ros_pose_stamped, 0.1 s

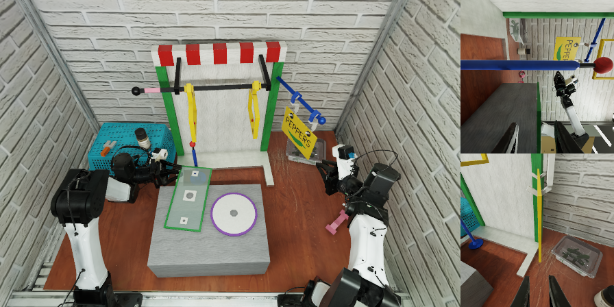R 350 -345 269, 87 43 -26, 45 -89 0, 19. L 410 128 141, 17 -99 0, 2 0 100, 36. Camera -115 -57 903, 62 0 -78, 0 -100 1
right_pose: {position: {x: 0.3496, y: -0.3451, z: 0.2685}, orientation: {x: -0.771, y: -0.182, z: -0.594, w: 0.139}}
right_gripper: {position: 0.0191}
left_pose: {position: {x: 0.4097, y: 0.1282, z: 0.1413}, orientation: {x: 0.706, y: 0.065, z: 0.053, w: 0.703}}
left_gripper: {position: 0.0358}

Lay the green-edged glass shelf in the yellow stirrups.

right_pose: {position: {x: 0.3495, y: -0.3449, z: 0.2684}, orientation: {x: -0.771, y: -0.182, z: -0.593, w: 0.140}}
right_gripper: {position: 0.0205}
left_pose: {position: {x: 0.4096, y: 0.1195, z: 0.1426}, orientation: {x: 0.703, y: 0.059, z: 0.055, w: 0.707}}
left_gripper: {position: 0.0356}
